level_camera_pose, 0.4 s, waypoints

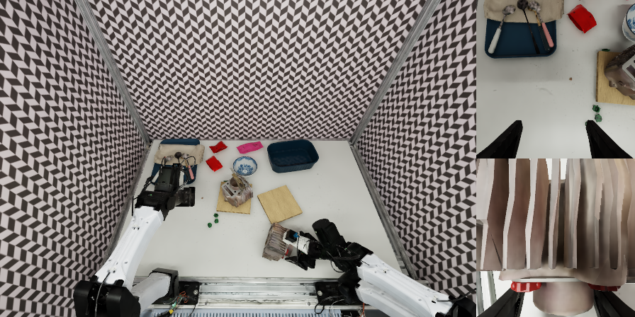R 190 852 248, -66 72 22, 34 2 94, 66. L -218 725 413, 0 83 56, 100 1 -1, 74. Camera 899, -1 78 63, 100 1 0
R548713312434572522534502594066 L446681353500583556600501499074

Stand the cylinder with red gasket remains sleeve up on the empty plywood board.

R547712314435571526537499593066 L446681353500582557600501499075
